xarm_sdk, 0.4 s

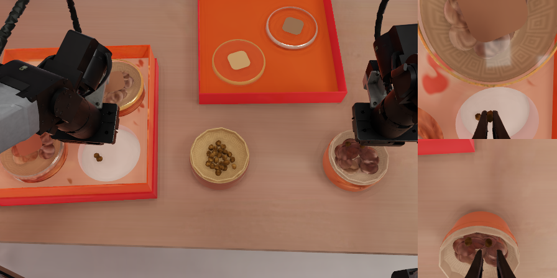R 276 -284 70, 8 -2 -100, -2 -100 2, 18. L 288 192 75, 22 -5 -97, -10 -99 3, 8. Camera -4 0 725, 39 0 -92, 0 -100 0
right.set_servo_cartesian([276.0, -284.3, 70.2, 178.7, -4.7, -1.3])
right.set_gripper_position(163)
left.set_servo_cartesian([287.5, 191.6, 75.3, 178.0, -13.1, -5.1])
left.set_gripper_position(77)

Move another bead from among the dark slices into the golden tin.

right.set_servo_cartesian([279.8, -282.1, 78.4, 180.4, -7.2, -0.4])
left.set_servo_cartesian([286.3, 192.9, 80.2, 178.0, -14.0, -5.1])
left.set_gripper_position(0)
